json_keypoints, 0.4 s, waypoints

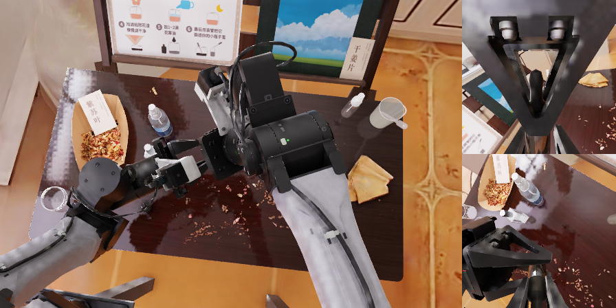R 328 -11 206, 16 44 -88, 60 -76 -27, 18. L 332 0 174, 54 -84 -4, -78 -49 -38, 29. Camera 179 -53 760, 24 3 -97, 14 -99 0
{"right": {"points": [308.9, -63.4, 312.0, 316.6, 3.9, 211.1, 339.4, -25.0, 200.8]}, "left": {"points": [267.5, 100.8, 178.8, 313.0, -12.1, 164.8, 351.7, 12.0, 183.8]}}

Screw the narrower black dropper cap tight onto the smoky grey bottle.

{"right": {"points": [308.7, -63.5, 311.5, 317.8, 2.0, 210.0, 337.8, -23.3, 201.0]}, "left": {"points": [269.2, 100.7, 182.3, 321.9, -7.7, 172.7, 345.4, 6.9, 184.4]}}
